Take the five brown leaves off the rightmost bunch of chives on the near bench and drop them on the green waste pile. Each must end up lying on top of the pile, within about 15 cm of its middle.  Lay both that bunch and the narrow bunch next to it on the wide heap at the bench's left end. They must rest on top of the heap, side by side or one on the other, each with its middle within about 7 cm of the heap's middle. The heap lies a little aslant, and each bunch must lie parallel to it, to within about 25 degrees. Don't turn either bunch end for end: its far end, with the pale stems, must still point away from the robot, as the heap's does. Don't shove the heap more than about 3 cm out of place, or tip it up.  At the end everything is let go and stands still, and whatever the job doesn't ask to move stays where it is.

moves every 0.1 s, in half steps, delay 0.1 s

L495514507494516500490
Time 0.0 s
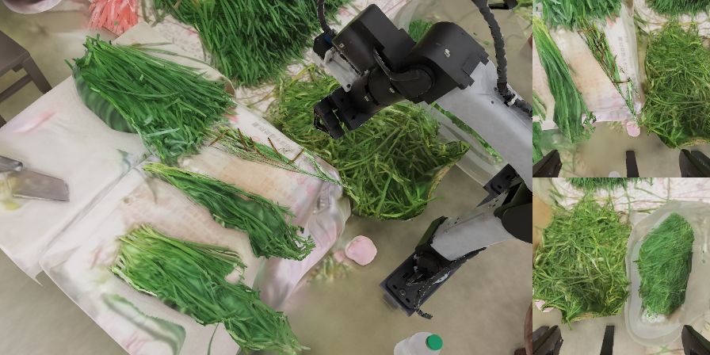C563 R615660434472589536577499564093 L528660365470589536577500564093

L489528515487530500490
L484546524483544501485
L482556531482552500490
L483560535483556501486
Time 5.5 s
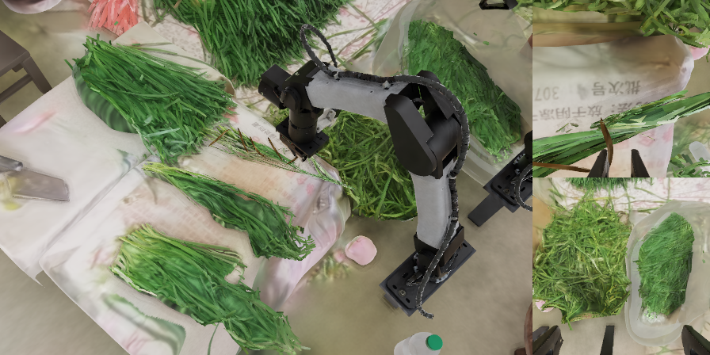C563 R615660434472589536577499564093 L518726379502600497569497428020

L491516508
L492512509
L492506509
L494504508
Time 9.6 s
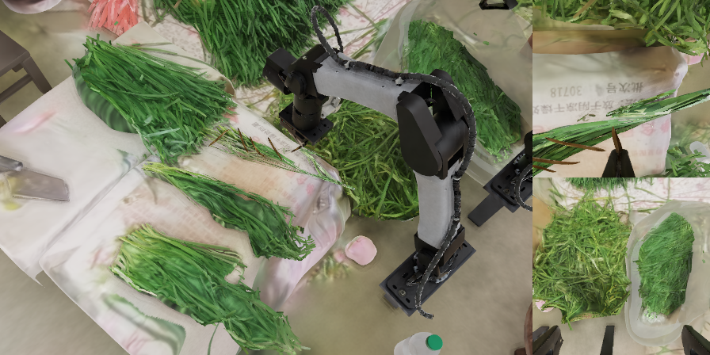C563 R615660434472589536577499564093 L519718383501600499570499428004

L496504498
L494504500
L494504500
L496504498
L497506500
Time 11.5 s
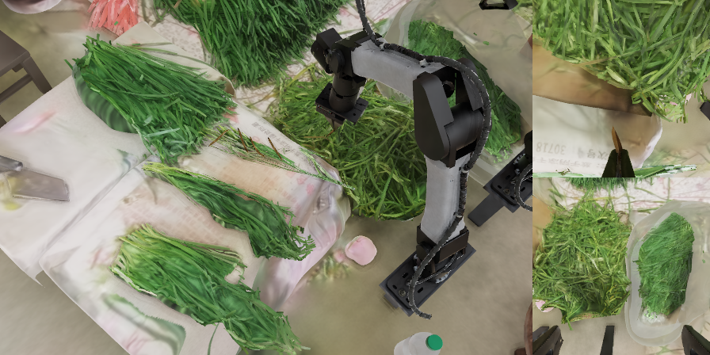C563 R615660434472589536577499564093 L541724399499600500586501448004

L570560540496466498500
L570562540496466498500
L569562539499466498500
L568560540499466498500
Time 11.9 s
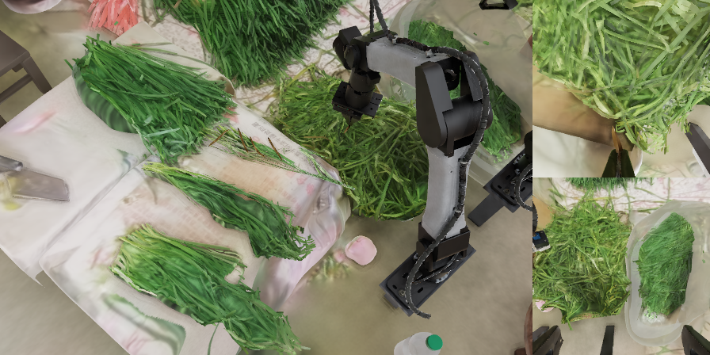C563 R615660434472589536577499564093 L552732406499600499592500460004

L558554535500466500500
L550548528499466498500
L530534520500474500515
L516522513500482500515
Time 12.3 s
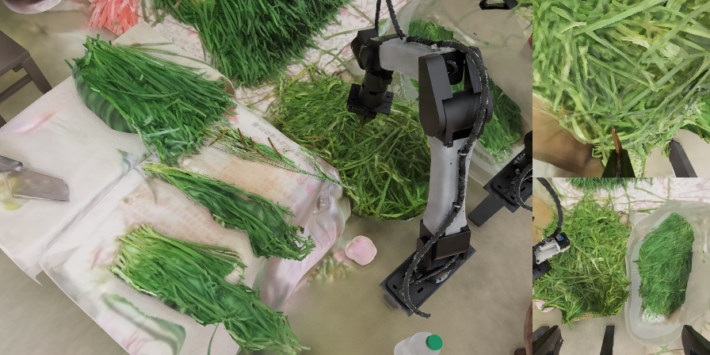C563 R615660434472589536577499564093 L560738410500600498596500473008

L493500501500482500510
L475486492500478500500
L453470482500474500500
L438456473500470500500
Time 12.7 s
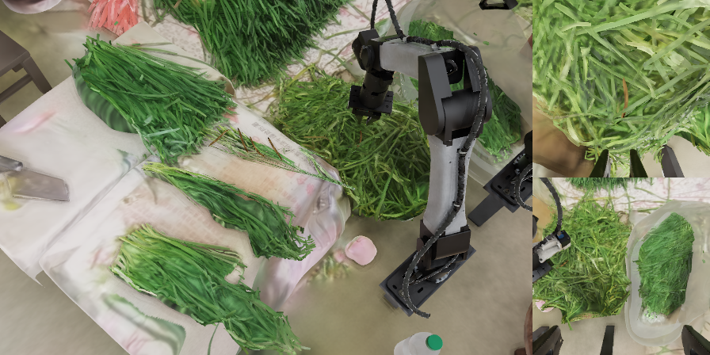C563 R615660434472589536577499564093 L559738410500600498598500480017

L433444470500472500500
L436434470503472500500
L436432470504474502500
L438438466503474500500
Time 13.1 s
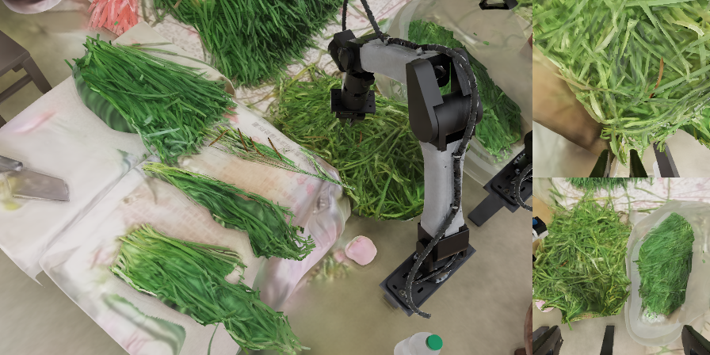C563 R615660434472589536577499564093 L545732405500600497600500497017

L436444465503474500500
L436448465501474502500
L436450465501476502500
L435450466501476502500
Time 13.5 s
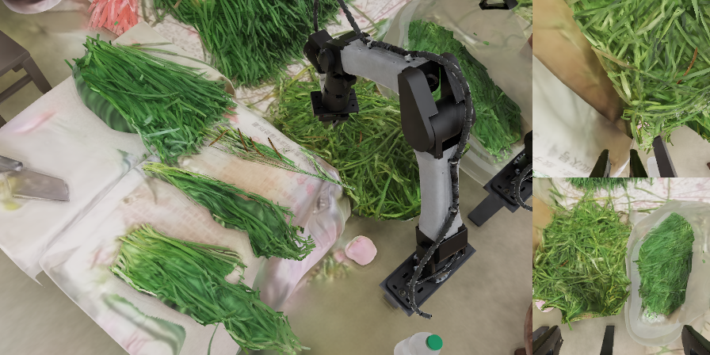C563 R615660434472589536577499564093 L534727400501600497599500511017

L431454464501476502500
L429458463500474500500
L431470461500476500500
L432480460499476498500
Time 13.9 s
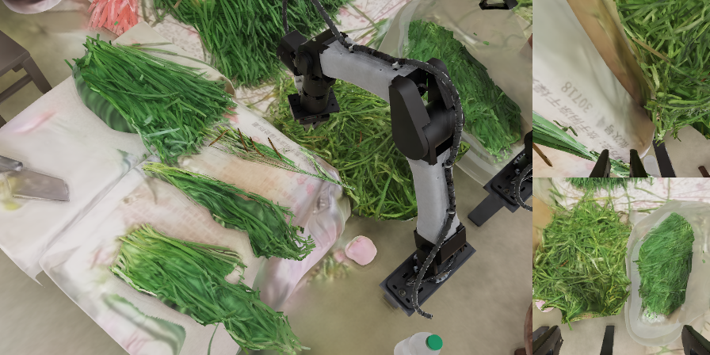C563 R615660434472589536577499564093 L520720395499600500597501525017

L437502459496476495500
L444516464495478494500
L460522474495484494500
L475530482496486495500
